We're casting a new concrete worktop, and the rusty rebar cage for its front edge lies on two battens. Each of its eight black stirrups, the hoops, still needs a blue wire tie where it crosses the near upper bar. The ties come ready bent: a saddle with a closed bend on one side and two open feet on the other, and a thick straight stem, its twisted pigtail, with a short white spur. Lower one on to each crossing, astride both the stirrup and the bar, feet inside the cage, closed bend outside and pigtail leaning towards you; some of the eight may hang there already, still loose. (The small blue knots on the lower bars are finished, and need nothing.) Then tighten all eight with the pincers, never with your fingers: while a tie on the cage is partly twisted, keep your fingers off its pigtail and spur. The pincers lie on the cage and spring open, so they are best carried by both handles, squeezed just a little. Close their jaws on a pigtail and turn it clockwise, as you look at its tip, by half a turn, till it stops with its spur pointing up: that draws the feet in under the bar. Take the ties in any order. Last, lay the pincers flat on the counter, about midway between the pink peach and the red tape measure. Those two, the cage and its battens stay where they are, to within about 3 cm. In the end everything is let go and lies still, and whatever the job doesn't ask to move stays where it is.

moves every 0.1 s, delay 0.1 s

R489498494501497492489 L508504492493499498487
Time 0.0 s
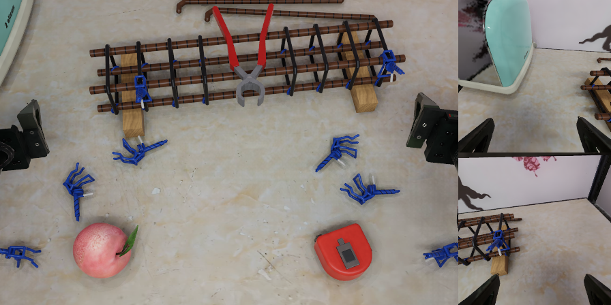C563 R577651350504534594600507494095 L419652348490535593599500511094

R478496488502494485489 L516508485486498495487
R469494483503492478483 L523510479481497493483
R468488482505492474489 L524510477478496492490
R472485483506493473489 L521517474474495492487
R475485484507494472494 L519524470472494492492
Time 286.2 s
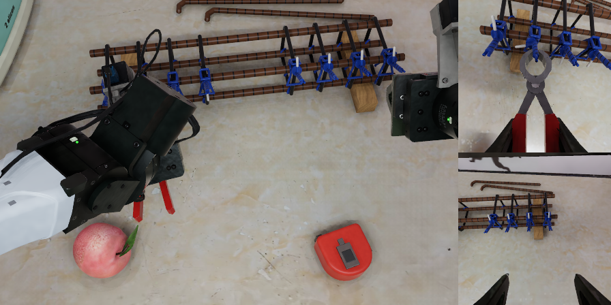C563 R557629339492570571599500512074 L472653332496581559598493516044

L485499498496517528490
L485499499496517528490
L485498499496517528490
L485497500496517529490
L486496500496516529490
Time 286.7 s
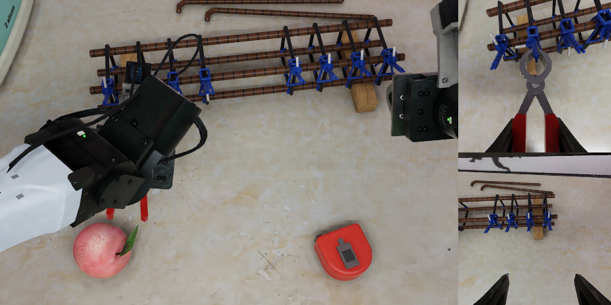C563 R557629339492570571599500512074 L467652332484580558597522496044

L486495501496516529490
L486494502496516528490
L486493502495516528490
L487492503495517528490
L488492503495517529490
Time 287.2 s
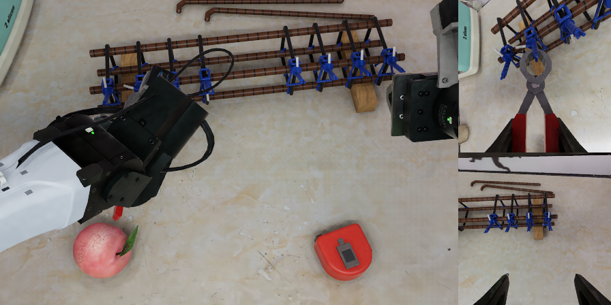C563 R557629339492570571599500512074 L463651332473575560584549476044

L489492503496517529490
L489491504496516529490
L489490504496516529490
L490490505496516529490
L491490505496516529490
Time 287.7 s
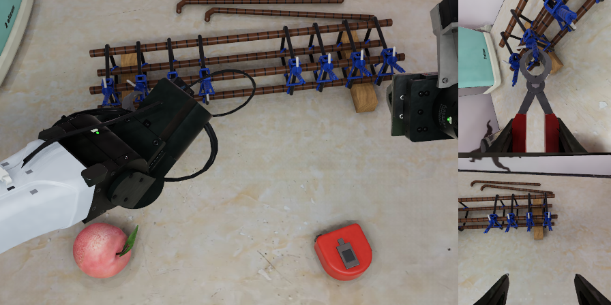C563 R557629339492570571599500512074 L460648334464568564559570459044

L491489506496516529490
L492489506496516529490
L493489506497515528490
L493490505497515528490
L493490505497515528490
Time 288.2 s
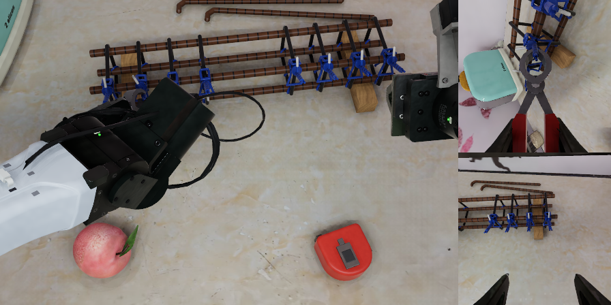C563 R557629339492570571599500512074 L458644336459559570527581448044

L495490505497516528490
L495489505496515528490
L496489505496515528490
L497489505496515528490
L498490505496515528490
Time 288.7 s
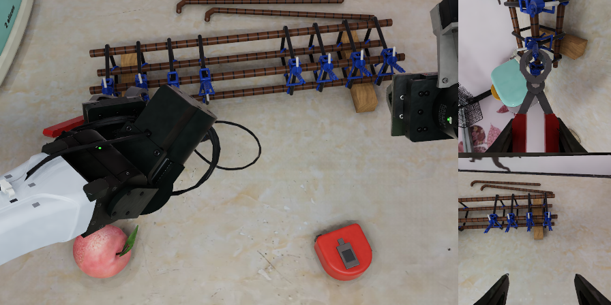C563 R557629339492570571599500512074 L458641338457548577491582444044

L499490505496516528490
L499493503496511521490
L498496501497506514490
L497498500498503509514
L496500499498501506500
